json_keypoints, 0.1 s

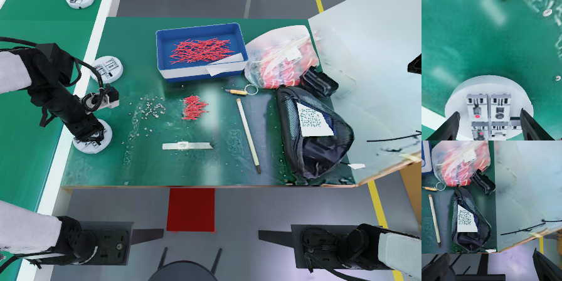R 281 -353 307, 48 -1 -88, 0 -100 1, 92. L 294 348 30, -1 1 -100, -70 -71 0, 66. Camera 46 11 553, 39 0 -92, 1 -100 0
{"right": {"points": [223.6, -352.4, 412.4, 280.6, -297.2, 306.5, 280.6, -409.0, 307.1]}, "left": {"points": [295.3, 347.3, 150.4, 263.7, 317.7, 30.6, 324.3, 378.6, 30.3]}}

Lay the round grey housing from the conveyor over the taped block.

{"right": {"points": [223.6, -352.4, 412.5, 280.7, -297.2, 306.6, 280.7, -409.0, 307.3]}, "left": {"points": [295.6, 347.1, 150.0, 265.3, 319.0, 30.1, 323.4, 377.2, 29.9]}}
